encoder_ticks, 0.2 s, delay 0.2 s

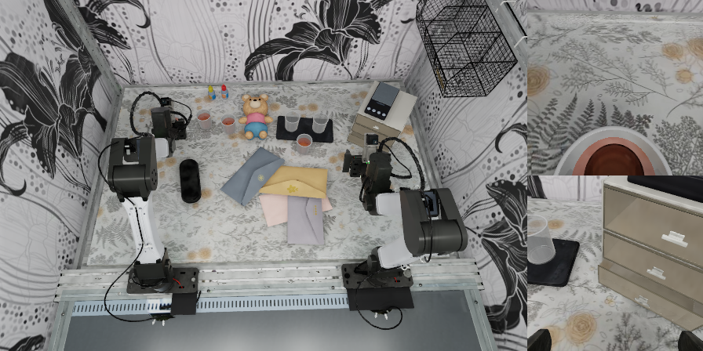R joints 2 88 20 43 6 -1, 377 -312 89, 91 -6 -41, -4 -100 6, 92. L joints 2 126 69 20 1 -2, 554 331 32, 80 4 -59, 5 -100 0, 49. Camera -166 21 995, 46 -1 -89, -3 -100 0
2067,3044,2274,2539,2111,2039,92,2076,3487,2839,2270,2056,2025,49

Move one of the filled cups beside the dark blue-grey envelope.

2067,3044,2274,2539,2111,2039,92,2071,3404,2802,2222,2052,2022,48
